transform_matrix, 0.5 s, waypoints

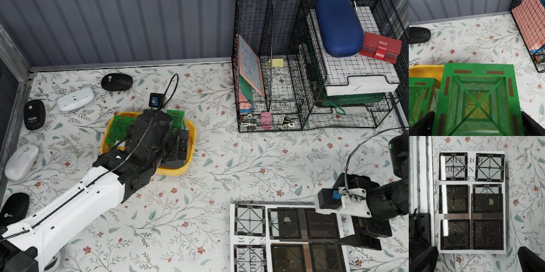R 176 -254 177, 2 49 -87, 100 -6 -1, 88. L 410 100 146, 74 -12 -66, -17 -99 0, 89. Camera -5 11 864, 49 -1 -87, -5 -100 -1
right matrix: 0.057 0.998 0.023 0.176 0.869 -0.060 0.491 -0.254 0.491 -0.008 -0.871 0.177; gripper: 0.088
left matrix: 0.652 -0.166 0.739 0.410 -0.109 -0.986 -0.125 0.100 0.750 0.000 -0.662 0.146; gripper: 0.089

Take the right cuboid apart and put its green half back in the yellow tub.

right matrix: 0.055 0.998 0.023 0.176 0.868 -0.059 0.492 -0.254 0.493 -0.007 -0.870 0.177; gripper: 0.089
left matrix: 0.650 -0.192 0.735 0.414 -0.124 -0.981 -0.147 0.098 0.750 0.004 -0.662 0.130
